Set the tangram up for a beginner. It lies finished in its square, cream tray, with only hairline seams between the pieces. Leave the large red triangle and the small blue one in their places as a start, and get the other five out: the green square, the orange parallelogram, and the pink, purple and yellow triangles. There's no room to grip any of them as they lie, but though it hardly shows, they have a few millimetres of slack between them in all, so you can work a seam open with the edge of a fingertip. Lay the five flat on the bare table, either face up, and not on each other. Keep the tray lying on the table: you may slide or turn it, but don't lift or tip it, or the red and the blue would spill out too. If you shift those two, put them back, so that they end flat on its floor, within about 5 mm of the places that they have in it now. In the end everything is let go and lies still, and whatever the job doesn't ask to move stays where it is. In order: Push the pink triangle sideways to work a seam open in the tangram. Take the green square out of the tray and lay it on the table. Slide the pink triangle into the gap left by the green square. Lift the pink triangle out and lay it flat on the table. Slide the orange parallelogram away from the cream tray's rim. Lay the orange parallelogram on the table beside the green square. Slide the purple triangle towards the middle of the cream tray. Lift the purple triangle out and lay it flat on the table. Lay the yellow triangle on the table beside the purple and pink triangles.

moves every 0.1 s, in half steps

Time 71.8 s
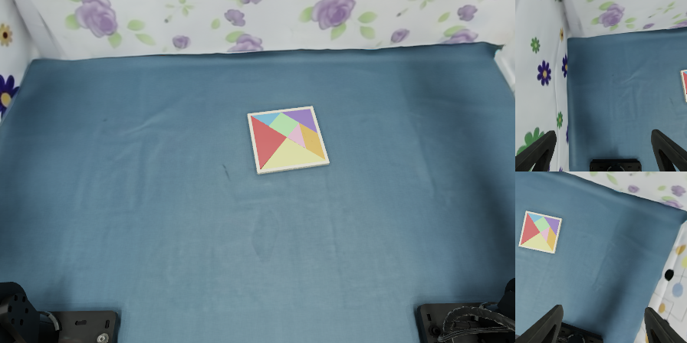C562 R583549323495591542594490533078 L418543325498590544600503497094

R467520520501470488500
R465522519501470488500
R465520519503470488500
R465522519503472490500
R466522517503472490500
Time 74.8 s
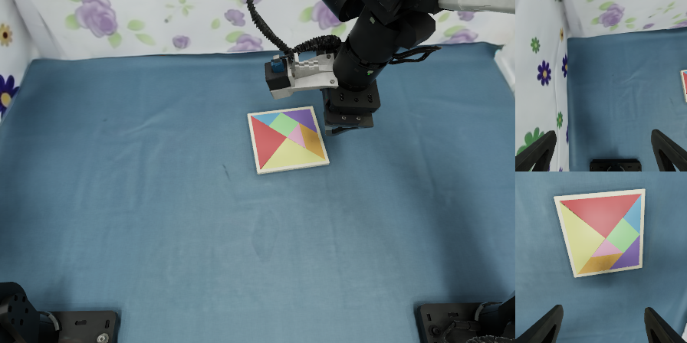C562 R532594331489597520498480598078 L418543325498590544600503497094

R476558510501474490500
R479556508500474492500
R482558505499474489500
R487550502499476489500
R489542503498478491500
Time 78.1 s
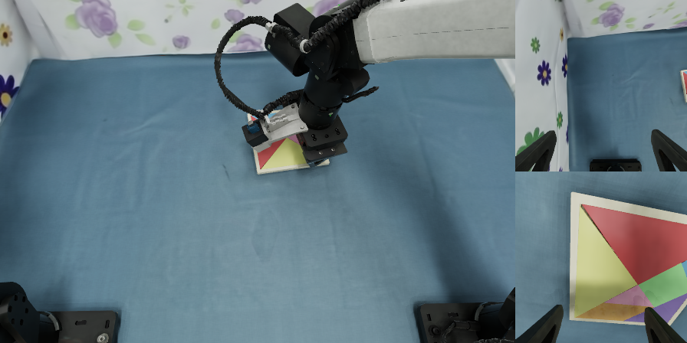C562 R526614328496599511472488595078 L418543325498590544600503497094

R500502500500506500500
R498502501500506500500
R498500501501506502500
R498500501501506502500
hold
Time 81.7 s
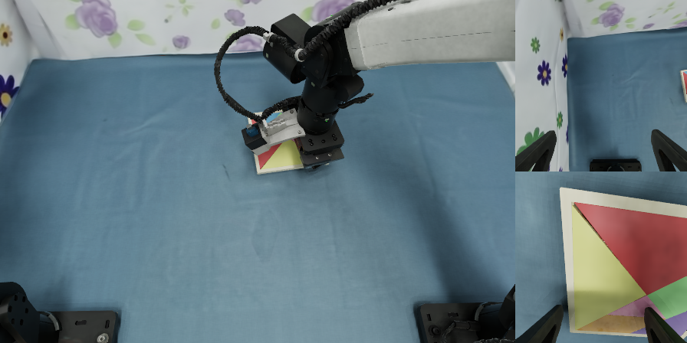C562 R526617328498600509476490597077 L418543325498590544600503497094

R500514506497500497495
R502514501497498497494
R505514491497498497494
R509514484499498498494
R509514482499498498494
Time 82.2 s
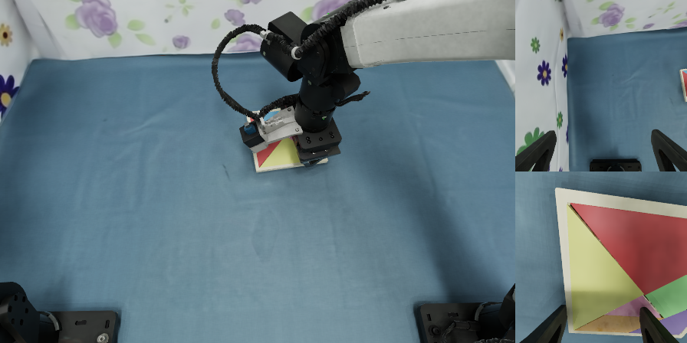C562 R526617329498599510476490597069 L418543325498590544600503497094

R512516481497498497494
R512516481497498497494
R511514482496498499494
R511514482496498499494
R511514484496498499494
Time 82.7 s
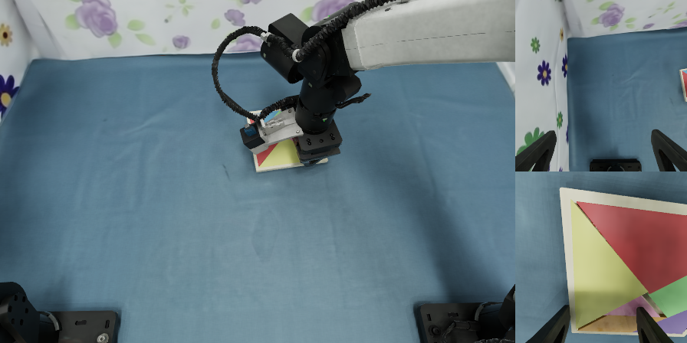C562 R526617328499599511476489597063 L418543325498590544600503497094

R511516484496498499494
R511514484496498499494
R511516484496498499494
R511516484494498498494
R509516484494498498494
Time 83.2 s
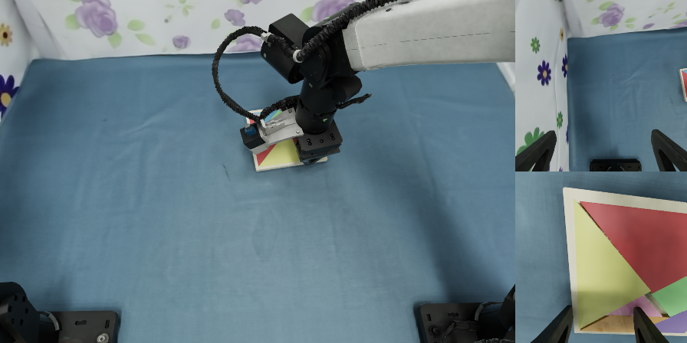C562 R526617329499599511476489597057 L418543325498590544600503497094

R509516484494498498495
R509516484494498498500
R511516484494498498500
R511514484494498498500
R502470492507498506500
R493424502518498516500
R492404506522498519500
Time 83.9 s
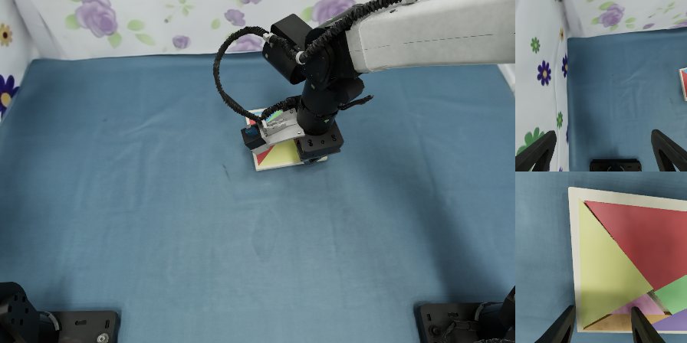C562 R526616328497599513477487596054 L418543325498590544600503497094

R488388513525498522500
R481412522520490516524
R478446525512484508524
R473462536506470502494
R466466544505460497494
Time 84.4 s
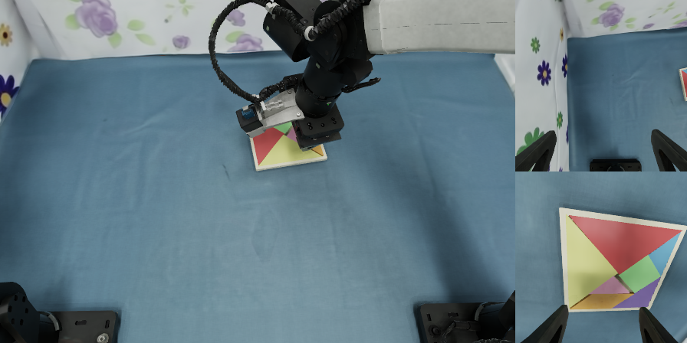C562 R522608333491598520472478593066 L418543325498590544600503497094

R469474541500452494494
R475476530496448491494
R479476529495446490494
R482474528495444490494
R482474526495444490494
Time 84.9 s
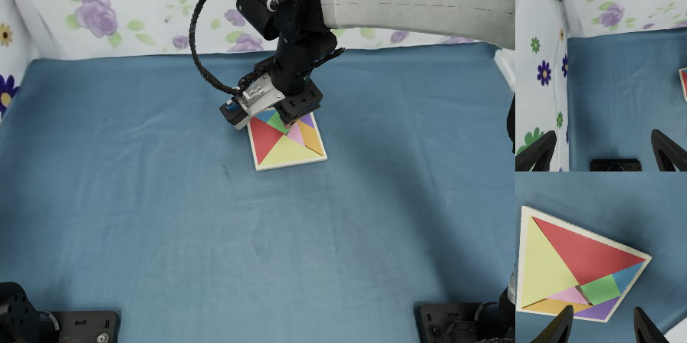C562 R514608343491598518446480581057 L418543325498590544600503497094

R485474525492444491494
R497474512491458493494
R503480503490458493494
R507488496488456492494
R506494495487464494494
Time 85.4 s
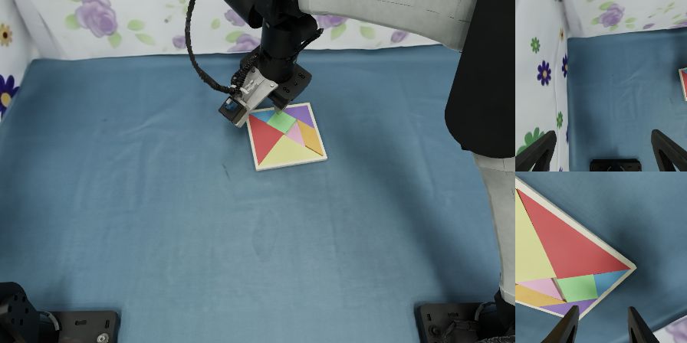C562 R510609348493599514426485566046 L418543325498590544600503497094

R510500488487476494494
R513498483487486496494
R513492485488490499494
R510490488492492500494
R509490490491494502494
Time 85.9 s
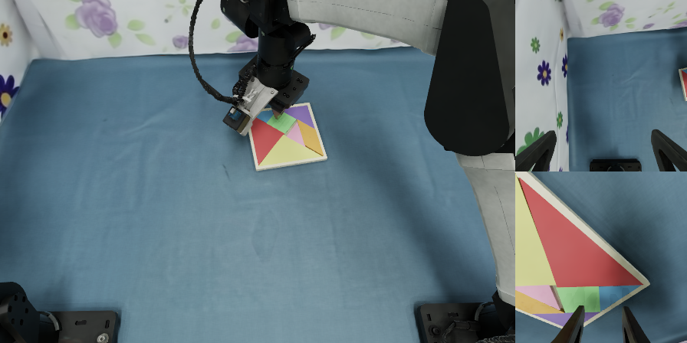C562 R511613347496599509422491562036 L418543325498590544600503497094

R509492490491494502494
R509490490491496502494
R509486490493496502494
R507480491493496502494
R507476491495496503494
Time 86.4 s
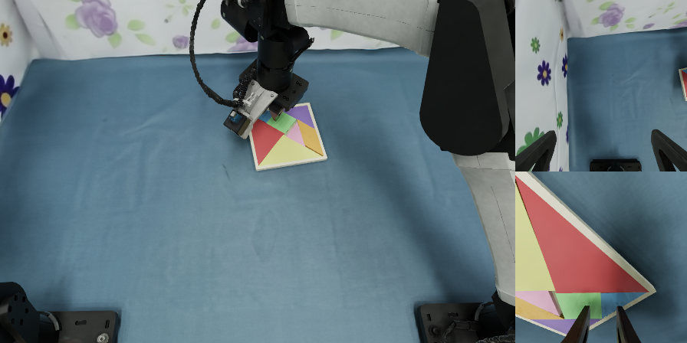C562 R511615347497600508421492561025 L418543325498590544600503497094

R507476491495496503494
R507476491495496503494
R506476493495496503494
R503476497497498503494
R500478500499498504494
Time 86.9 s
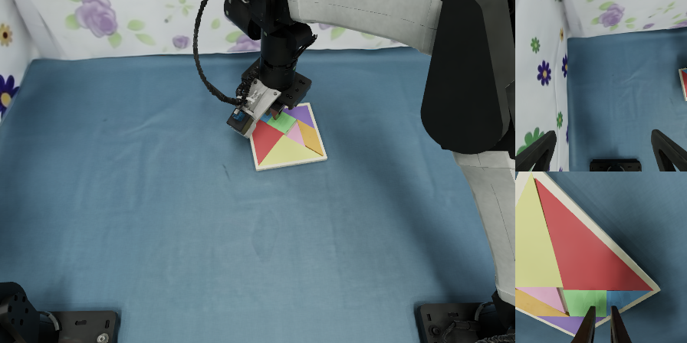C562 R512614346496600505421494561014 L418543325498590544600503497094

R498484499501498502494
R498488499502500501495
R498488501
R498488501
R497488503
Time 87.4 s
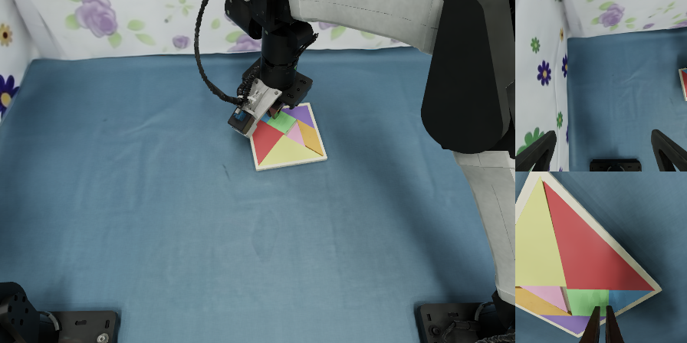C562 R513614345496600504420495560006 L418543325498590544600503497094

R497488503
R497488503
R498490501
R498492501
R499494502
hold
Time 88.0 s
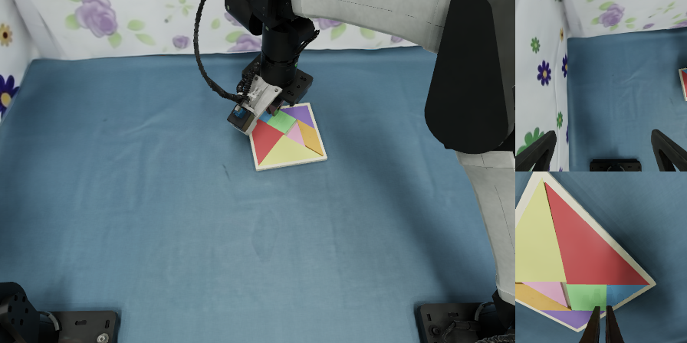C562 R512613346495600505420493560006 L418543325498590544600503497094

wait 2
R501508504500500500500
R500512508500498500500
R499518510499498498500
R497522512
R502530507495496496500
R509540498491496493500
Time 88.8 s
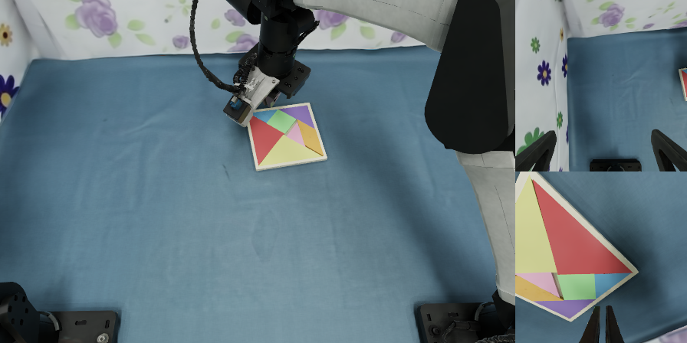C562 R510609348493599509421489560006 L418543325498590544600503497094

R512548493490496491500
R512548495490496491500
R509548496491496493500
R509548496491496493500
R510548495491498493500
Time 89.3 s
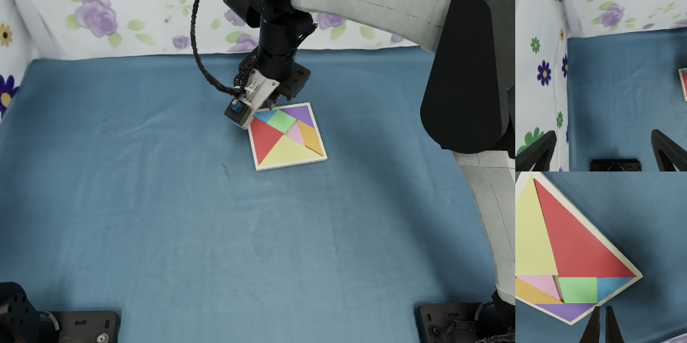C562 R511612348494600506420492559006 L418543325498590544600503497094

R509536496493498494500
R506520500
R504506501
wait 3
R502506499
R502512499499500498500
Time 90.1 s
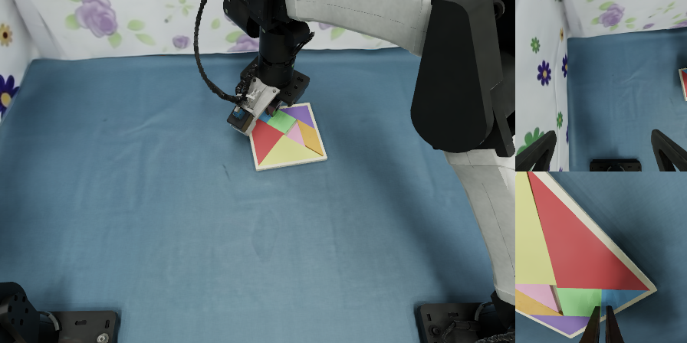C562 R512615347496600504419495559006 L418543325498590544600503497094

R503518497
R503520497497500497500
R502518499
R501516498
R500508500
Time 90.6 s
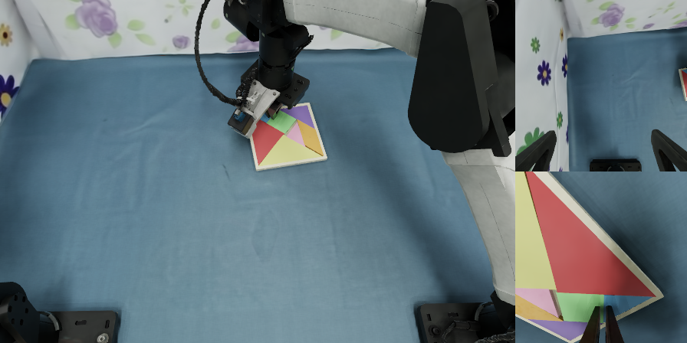C562 R512617347497600503419496559006 L418543325498590544600503497094

R500508500
R500508500
R500508500
R500508500
R500508500
R500508500
R500508500
R500508500
R500508500
R500506500
R501510498
R501512498
R501512498498500499505
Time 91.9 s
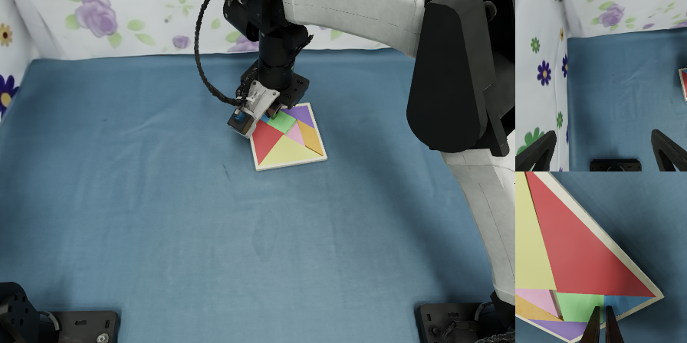C562 R512617347497600503419496559007 L418543325498590544600503497094

R501514498498500499505
R501512498
R501512498
R501512498
R501512498
R501512498
R501512498
R501512498
R501512498
R501512498
R501512498
R501512498
R501512498
R501512498
R496466505507500506500
R490420514517500513500
R490408514519500514500
R487396515520500516500
R492406512518500516525
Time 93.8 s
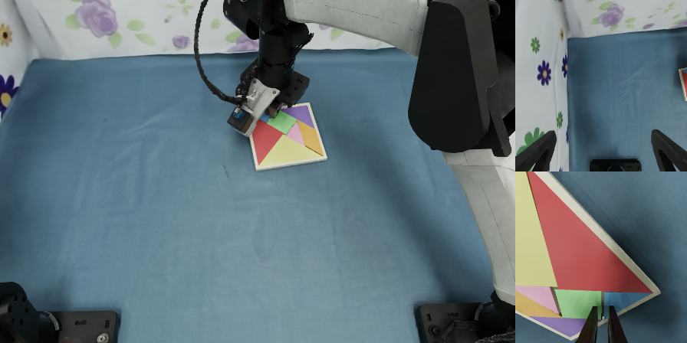C562 R512615347497600504419495559017 L418543325498590544600503497094

R495420509517500513525
R513434498516500511513
R523444492514502510500
R523442494516502511500
R505440510517502513500
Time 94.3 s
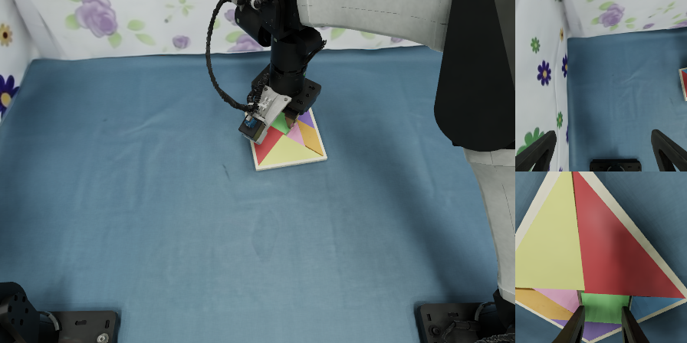C562 R517616343498600502420498559035 L418543325498590544600503497094

R493442517517500513500
R489450516515500513500
R490456512512500510500
R493460509510500509500
R493464509509500507500
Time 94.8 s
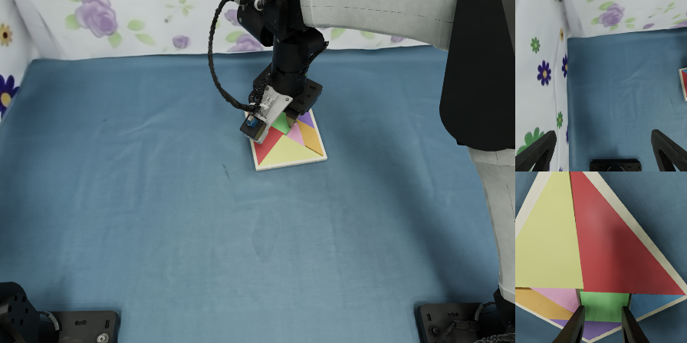C562 R517617344497600503420496560035 L418543325498590544600503497094

R494470507509500507500
R493470509509500507500
R494470507509500507500
R494470507509500507500
R494470507509500507500
R494470507509500507500
R494470507509500507500
R494470507509500507500
R494470507507500506500
R494470507507500506500
R496472507505500506500
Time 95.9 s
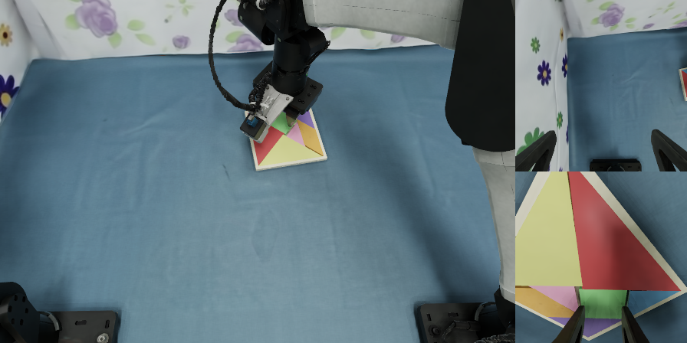C562 R517616344496600505420494559035 L418543325498590544600503497094

R496478505
R498488501
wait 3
R499506498
R497512495496498499500
R496516493
R496520493
R496518493
R496518493
R496518493
R496518493
R496518493
R496518491
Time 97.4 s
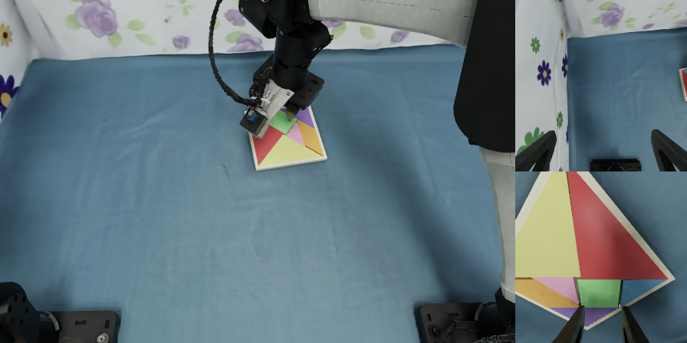C562 R517613345495600507420491559035 L418543325498590544600503497094

R498518491
R498516493
R499512496
R499512498
R501512498
R501510498
R501510498
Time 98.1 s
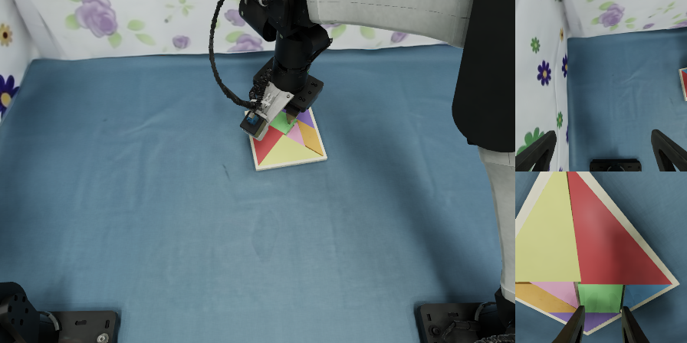C562 R517615345495600506420492559035 L418543325498590544600503497094

R501506498
hold
hold
hold
R500498500500500500507
R500500500500500500507
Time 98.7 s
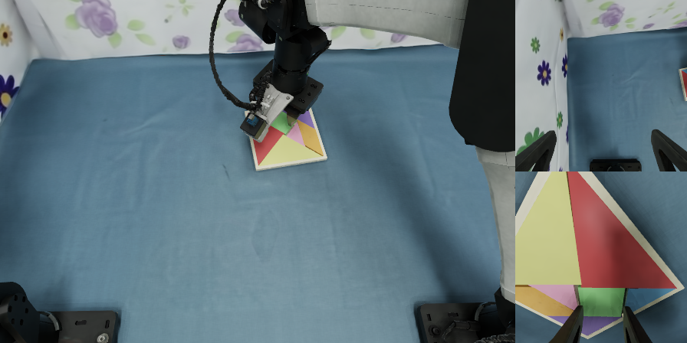C562 R517615344495600505420493559040 L418543325498590544600503497094

R502506499
R502510499499500498500
R503516497497500497500
R504520495
R503516497
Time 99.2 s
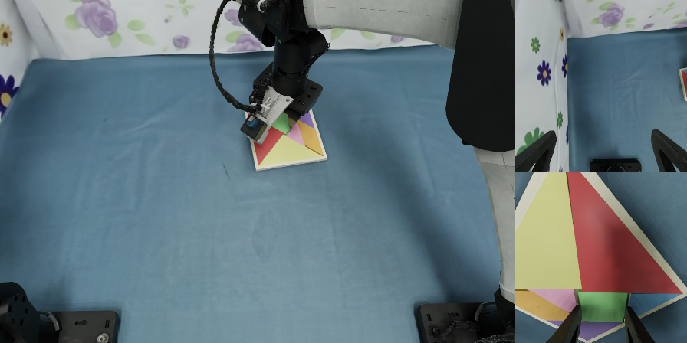C562 R517617344496600505420494559042 L418543325498590544600503497094

R503512497
R503512497
R503512497
R503512497
R503512497
R503512497
R503512497
R503512497
R503512497
R503512497
R503510497
R503510497
R503512497
R496468505505500504500
R492428512514500510500
R492428512514500510500
R492432512514500510500
R493434510514500510500
R493438510512500510500
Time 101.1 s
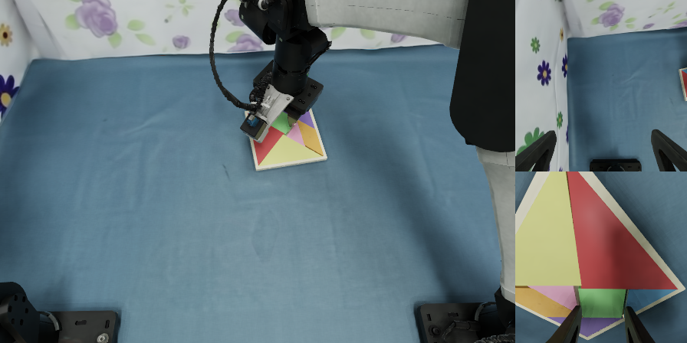C562 R517616344495600506420493559042 L418543325498590544600503497094

R493448509510500507495
R495454509509500507495
R496464507507500504494
R496472505505500504494
R496478505503500503495
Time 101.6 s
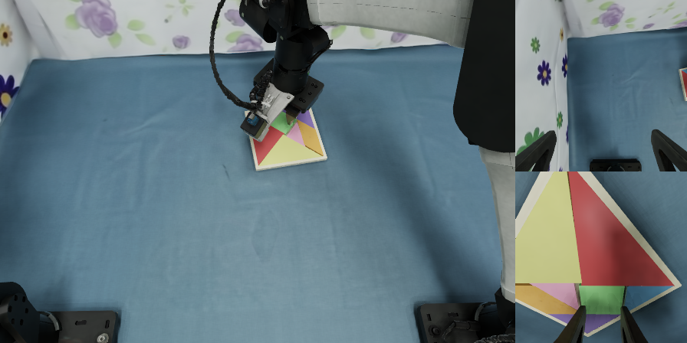C562 R517615344494600506420492559034 L418543325498590544600503497094

R499484504
R499486504502500501500
R499486504
R499486504
R499486504
R499486504
R499484504
R499486504
R499486504
R499486504
R499486504
R499488502
R500490500
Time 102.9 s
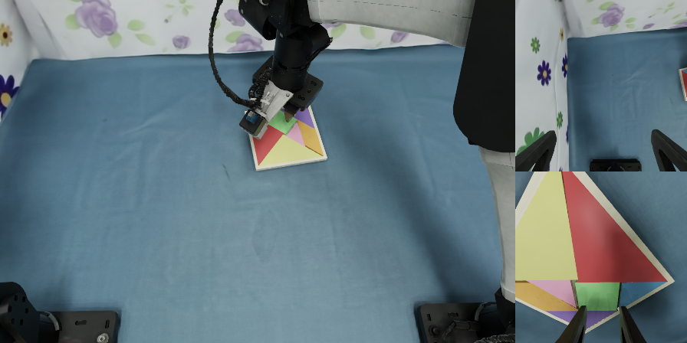C562 R516614345494600507420491559032 L418543325498590544600503497094

R503494497
R503494497
R503496497
R502496499
hold
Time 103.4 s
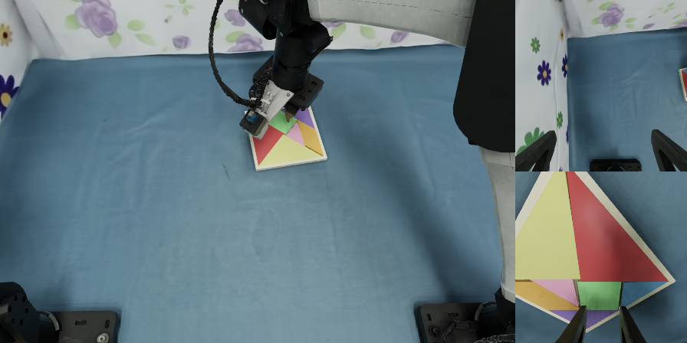C562 R517614345494600507420491559032 L418543325498590544600503497094

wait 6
R504502501
R506508502498502499500
R508514502
R508516500497502497500
R506516500
R506516500
R506516500
R506516500
R506516500
R506516500
R506516500
R506516500
R506514500
R506514500
R504514499
R502510499
R501504498
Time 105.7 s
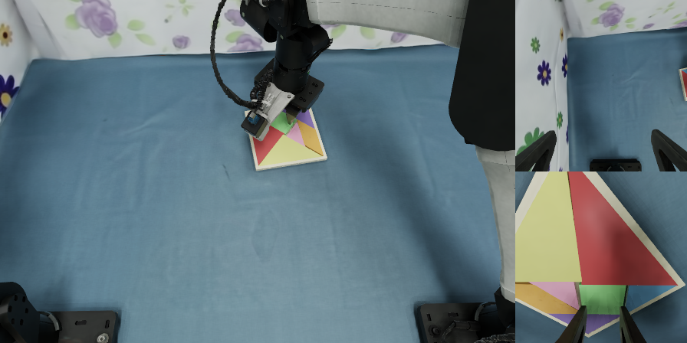C562 R517615345495600505420493560032 L418543325498590544600503497094

hold
hold
hold
R500500500500500500512
R500500500500500500512
R502506499498500499506
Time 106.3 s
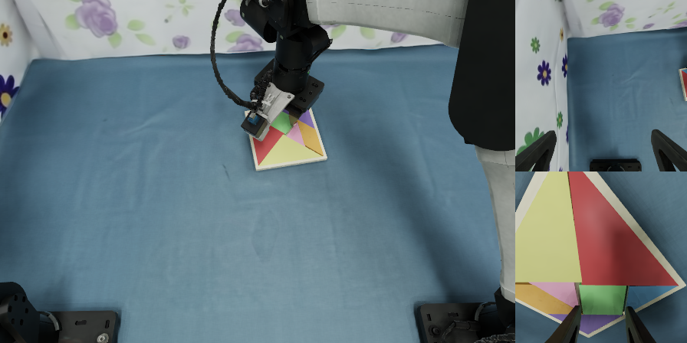C562 R517615345495600505420493560043 L418543325498590544600503497094

R502512499
R503518497497500497500
R504522495
R504522495
R503514497
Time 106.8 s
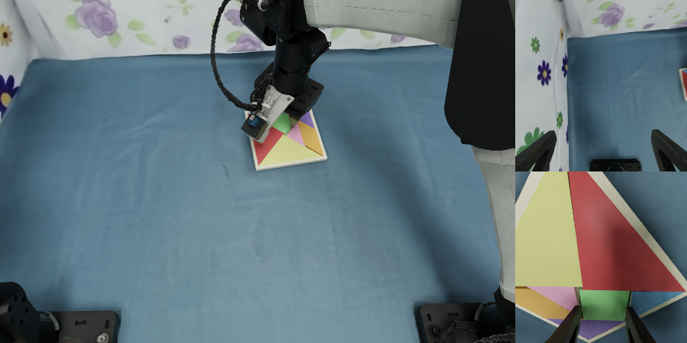C562 R518617345496600504420494560043 L418543325498590544600503497094

R503514497
R503514497
R503514497
R503514497
R503514497
R503514497
R502512499
R503512497
R501510498
R499504502
R499504502
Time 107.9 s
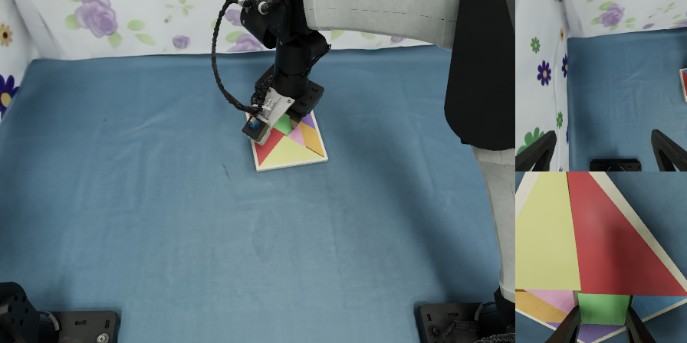C562 R518618344497600504420495560043 L418543325498590544600503497094

R499504502
R499504502
R499504502
R500504500
R500504500
R498504499
R500504500
R499504502
R499504502498500499495
R500504500498500499495
R499504502498500499494
R498504501498500499494
R498504501498500499495
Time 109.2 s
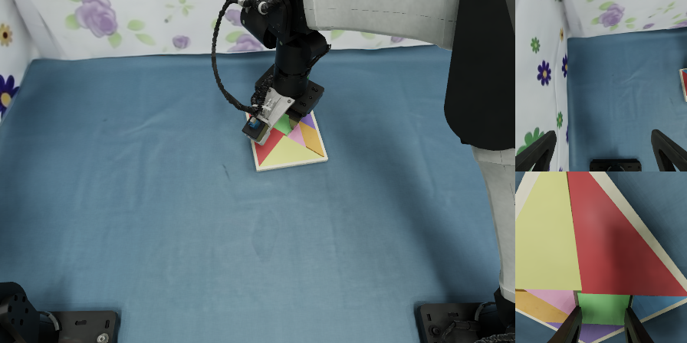C562 R518618344497600504420495560040 L418543325498590544600503497094

R499502502498500499507
R497494503502500501500
R496484505503500503500
R490440512512500510500
R486396519520500516500
R491402518521502514500
R497408518519504514500
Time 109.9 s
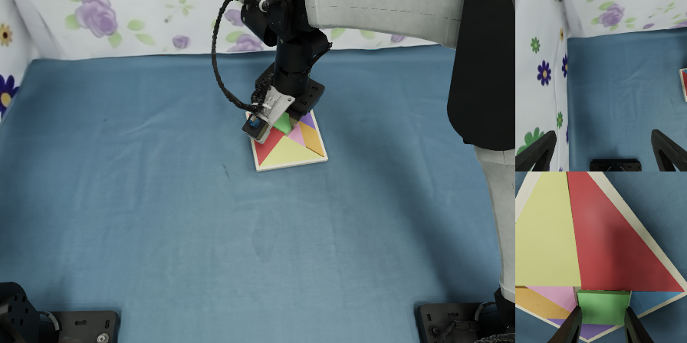C562 R518616345496600505420494560040 L418543325498590544600503497094

R527416522517512513500
R555424526516520511500
R555424526514520510500
R558420531518522511500
R556420531519522514500
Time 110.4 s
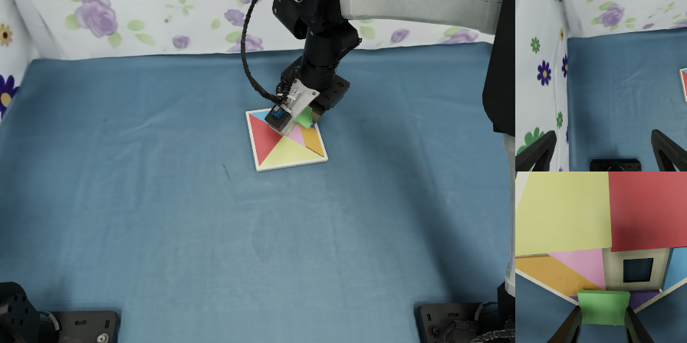C562 R530616347497600505427494568041 L418543325498590544600503497094

R545422523518520511500
R550422529518522511500
R556424531518526511500
R547428524518522511500
R541432522516520509500
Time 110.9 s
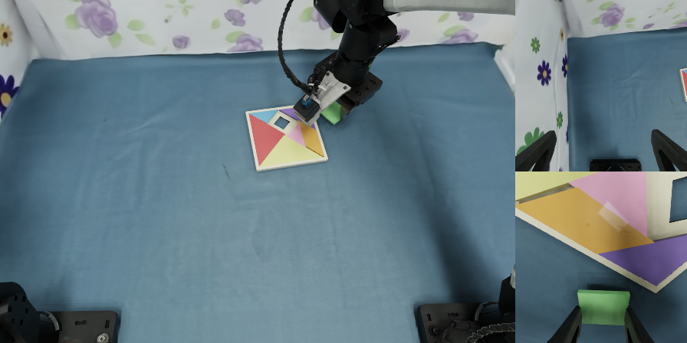C562 R544615349497600505437494577041 L418543325498590544600503497094

R533438522514518508500
R516456515510514507500
R506468508507510506500
R497476503505506504500
R491482504503504503500
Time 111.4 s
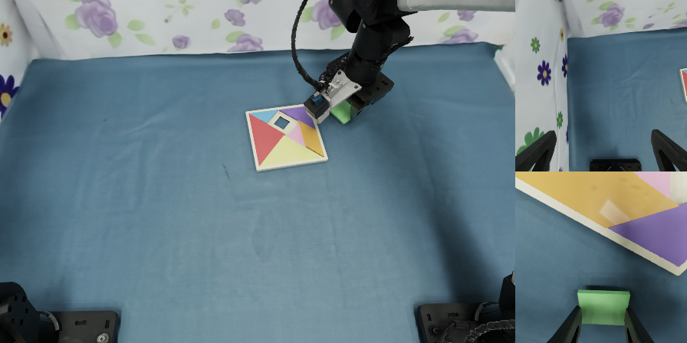C562 R549616350498600505441495581041 L418543325498590544600503497094

R491486502501504502500
R491492502
R491492502499504502500
R491490502
R491492502499502502500
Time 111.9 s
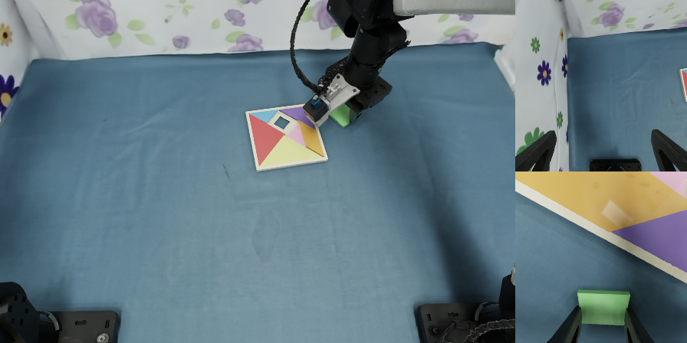C562 R549618350499600503441497581041 L418543325498590544600503497094

R492496500
R492496500
R492496500
R492496500
R492496500
R492496500
R492496500
R492496500
R492496500
R492496500
R492496500
R492496500
R492496500
R492496500
R492496500499502502514
R492496500499502502511
R491496502499502502506
R488496507
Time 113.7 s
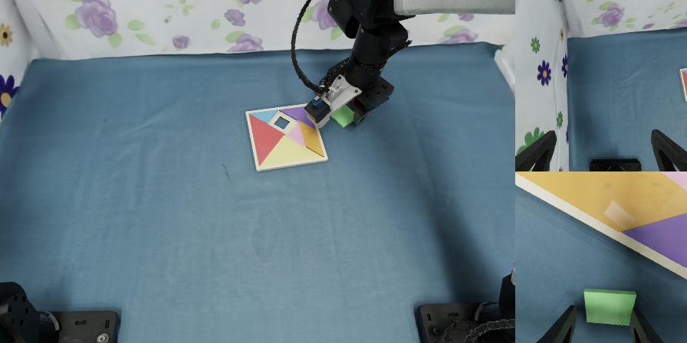C562 R549618348500600501442499581052 L418543325498590544600503497094

R488496507
R487496509
R482452520514502508500
R479406529527502514500
R473412528525510513500
R470418525521518512500
R442424513518522511529
R417428507513522512529
R399428504513520512515
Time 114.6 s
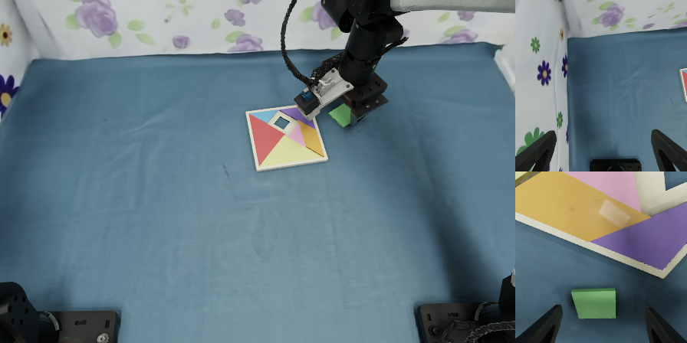C562 R543615351498600507449492586080 L418543325498590544600503497094

R390436498507520510500
R402454484500524508500
R417466478494524505500
R440464478494520505500
R447460481494524505500
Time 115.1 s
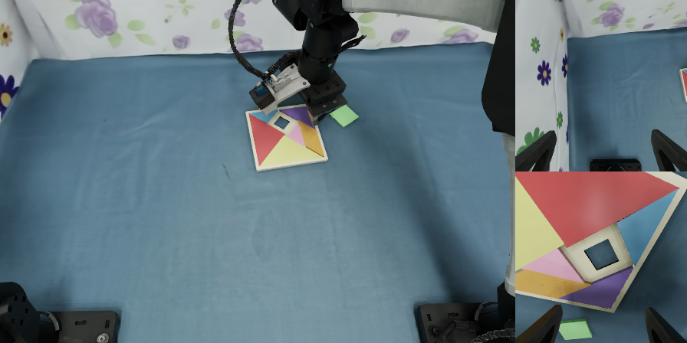C562 R527614350497600509457490590080 L418543325498590544600503497094

R453460482496528505500
R454462485496530505500
R459464482494524505500
R471468483495518503500
R482470484495512503500
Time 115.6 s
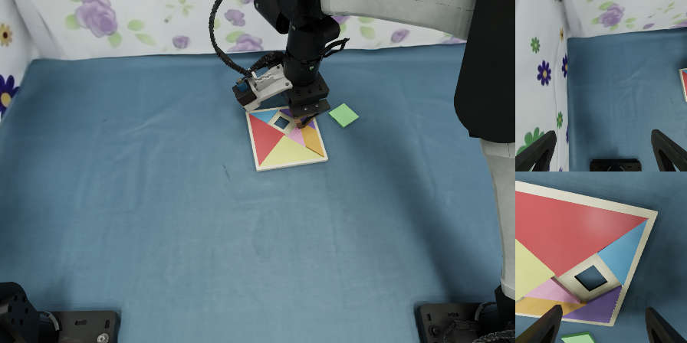C562 R522615349498600507469493595080 L418543325498590544600503497094

R488474484495508503500
R487476486495504503500
R487478488
R487476488495502503500
R484472489
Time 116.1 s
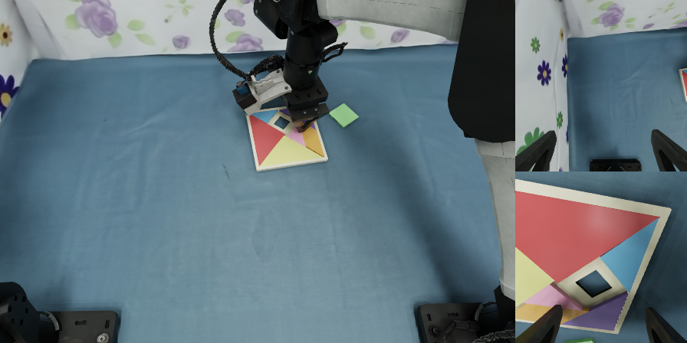C562 R523617349500600505471495595080 L418543325498590544600503497094

R484472489
R484472489
R484470489
R484470489
R484470489
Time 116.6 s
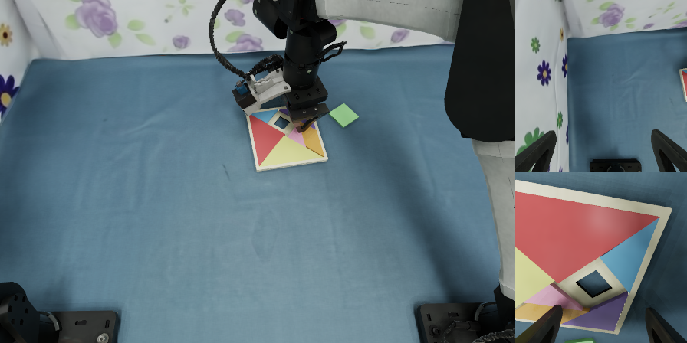C562 R523617348500600504471496596080 L418543325498590544600503497094

R486472490
R488474492
R493480494
R496482499
R499484502
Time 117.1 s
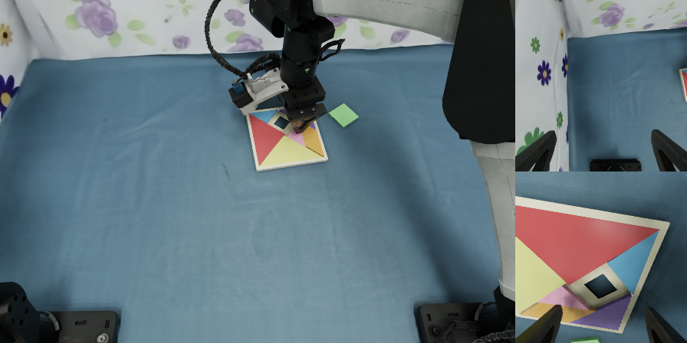C562 R521615347499600502472498596080 L418543325498590544600503497094

R499486504
R498486506
R498486506
R498486506
R498486506
R498486506
R499488504
R499492504
hold
